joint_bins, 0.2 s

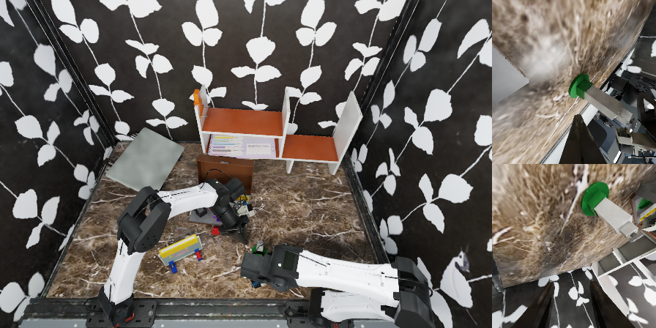R joints 73 64 45 -77 36 -43, 134 -204 121, 54 -25 -80, 77 52 36, 50. L joints -44 125 91 -53 45 -20, 215 -73 50, -48 -54 -69, -23 -68 69, 0. Camera -131 -64 882, 65 -1 -76, 0 -100 2

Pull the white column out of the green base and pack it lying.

148 152 131 127 136 130 133 128 128 128 128 128 128 0
